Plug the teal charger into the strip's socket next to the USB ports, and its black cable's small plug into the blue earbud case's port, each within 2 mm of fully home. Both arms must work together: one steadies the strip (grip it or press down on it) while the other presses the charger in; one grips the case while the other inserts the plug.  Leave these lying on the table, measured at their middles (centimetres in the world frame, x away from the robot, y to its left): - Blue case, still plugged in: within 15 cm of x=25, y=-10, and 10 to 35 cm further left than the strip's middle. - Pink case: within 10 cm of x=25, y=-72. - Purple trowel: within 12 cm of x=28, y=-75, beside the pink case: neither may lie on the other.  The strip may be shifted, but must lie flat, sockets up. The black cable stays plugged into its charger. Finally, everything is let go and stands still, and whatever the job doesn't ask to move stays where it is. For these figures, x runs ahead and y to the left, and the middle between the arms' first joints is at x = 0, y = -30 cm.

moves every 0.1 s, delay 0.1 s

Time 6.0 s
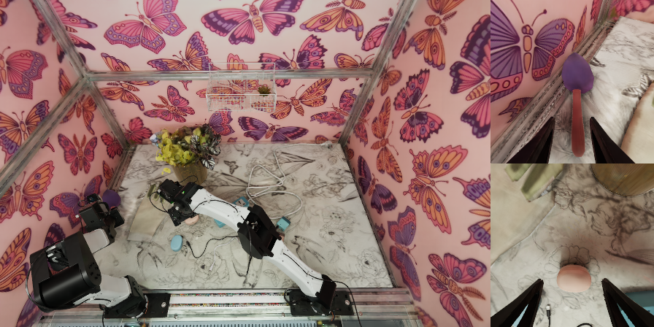C551 R440712354481594528584501555083 L359713355458564565584500554051

R502505494499499497500
R502505495499499497500
R502505495499499497500
R502505495499499497500
R502505495499499497500
R502505495499499497500
R502505495499499497500
R502504497
R501502499
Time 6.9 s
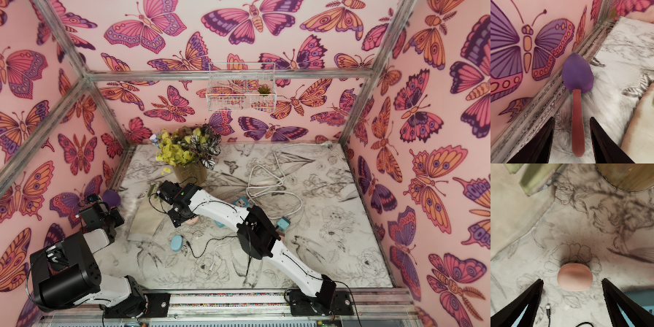C551 R440713353482595527583500555083 L359713355458564565584500554051

hold
hold
hold
hold
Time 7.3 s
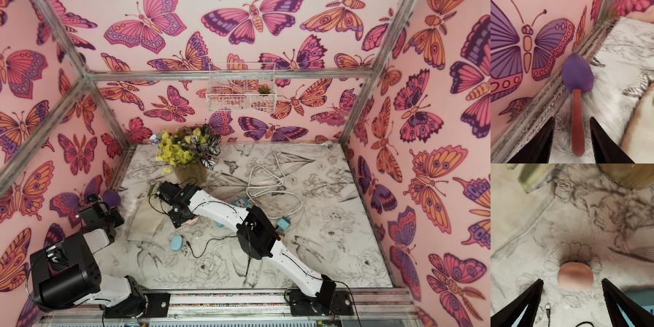C551 R440713353483595527583499555083 L359713355458564565584500554051

R501508501500499500500 L500507503500500500495
R502514501500498500500 L500513505500500500495
R503519501 L500516507
R502515502501498501500 L500511509
